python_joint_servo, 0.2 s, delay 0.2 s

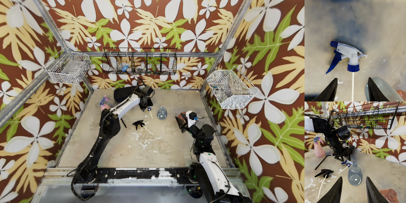R joints -9 50 13 35 -42 1, 296 -230 216, 83 55 -6, 55 -83 -1, 42. L joints -35 147 139 -61 0 -56, 479 -21 67, 29 -19 -94, 32 -91 28, 54. Camera -48 -54 797, 62 -1 -78, 0 -100 1
right.servo_j([-0.155, 0.865, 0.221, 0.608, -0.728, 0.010])
right.gripper.move(0.042)
left.servo_j([-0.606, 2.571, 2.431, -1.064, -0.007, -0.978])
left.gripper.move(0.054)

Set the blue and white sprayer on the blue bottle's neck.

left.servo_j([-0.602, 2.646, 2.462, -1.012, 0.010, -0.958])
left.gripper.move(0.045)
